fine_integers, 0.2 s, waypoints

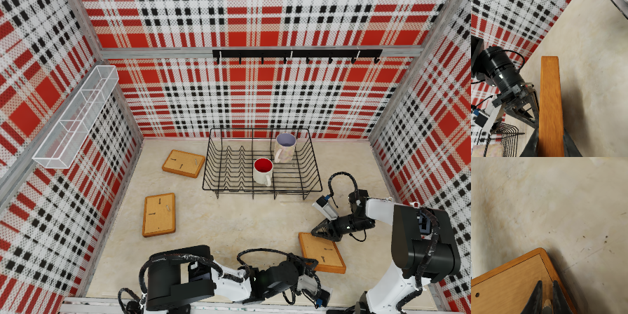R 270 -209 39, 2 76 -65, 66 -49 -56, 12. L 140 -171 97, 42 -84 -35, -57 6 -82, 21. Camera -91 42 887, 64 4 -77, 4 -100 -2
26962,-20887,3943,-21630,-8096,-3937,1162,13997,-17106,9659,11909,-22722,17753,2126

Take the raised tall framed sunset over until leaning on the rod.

27094,-20966,4060,-21571,-8125,-4066,3046,14069,-17115,9740,12022,-22612,17816,0
